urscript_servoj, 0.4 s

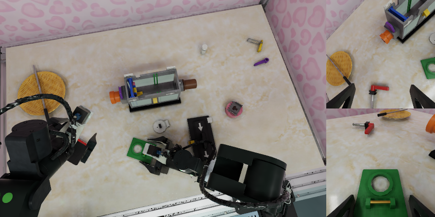R joints 56 122 25 74 -3 -2, 224 45 13, 47 79 -39, 86 -51 0, 79. L joints -15 66 53 -37 6 29, 305 202 194, 58 -27 -77, -65 -72 -24, 79. Camera 156 3 767, 27 -6 -96, -21 -98 0
servoj([0.9858, 2.1234, 0.4431, 1.2878, -0.0513, -0.0314]) # right
rq_move(39) # right
servoj([-0.2581, 1.1457, 0.9298, -0.6486, 0.1125, 0.5110]) # left
rq_move(40) # left

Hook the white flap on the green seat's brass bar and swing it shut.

servoj([0.9826, 2.0839, 0.3879, 1.3049, -0.0582, -0.0344]) # right
rq_move(43) # right
rq_move(42) # left
